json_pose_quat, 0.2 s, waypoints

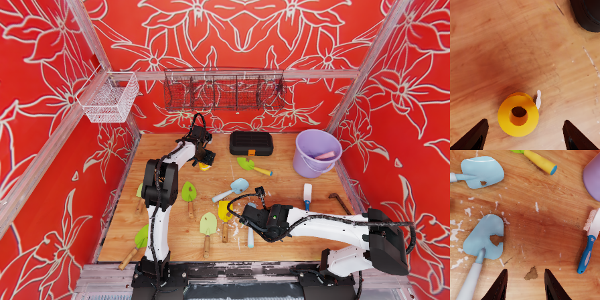R 199 -106 118, 62 -16 -77, 14 -94 30, 41. L 507 164 69, 39 -17 -90, -39 -92 0, 78. Camera -129 63 894, 64 0 -77, -1 -100 0
{"right": {"position": [0.199, -0.106, 0.118], "rotation": [0.122, 0.934, 0.115, 0.315], "gripper": 0.041}, "left": {"position": [0.507, 0.164, 0.069], "rotation": [0.045, 0.956, -0.193, 0.215], "gripper": 0.078}}

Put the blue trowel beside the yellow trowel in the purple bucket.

{"right": {"position": [0.167, -0.067, 0.097], "rotation": [0.061, 0.915, -0.009, 0.398], "gripper": 0.042}, "left": {"position": [0.506, 0.164, 0.070], "rotation": [0.042, 0.957, -0.190, 0.214]}}
